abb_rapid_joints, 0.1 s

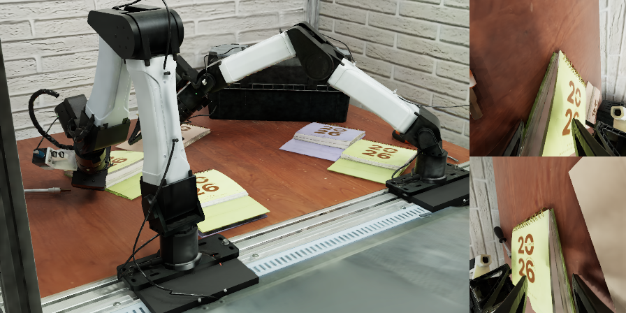R joints 40 150 123 -19 -27 53, 452 169 40, 18 75 -64, 5 -65 -76, 51. L joints 10 98 33 22 22 -58, 387 311 32, 73 -25 -64, 52 -40 75, 53. Camera -753 683 563, 77 -50 -39, -54 -84 1
T_ROB_R: MoveAbsJ [39.6,149.8,122.9,-18.9,-27.3,52.5], vmax, fine, tool0;
T_ROB_R: g_MoveTo 51.4;
T_ROB_L: MoveAbsJ [10.4,98.2,32.5,22.4,21.9,-58.0], vmax, fine, tool0;
T_ROB_L: g_MoveTo 53.1;

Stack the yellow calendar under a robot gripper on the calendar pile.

T_ROB_R: MoveAbsJ [40.8,151.9,123.5,-20.0,-26.4,52.5], vmax, fine, tool0;
T_ROB_R: g_MoveTo 51.5;
T_ROB_L: MoveAbsJ [9.2,100.1,32.2,22.4,20.5,-59.0], vmax, fine, tool0;
T_ROB_L: g_MoveTo 52.0;
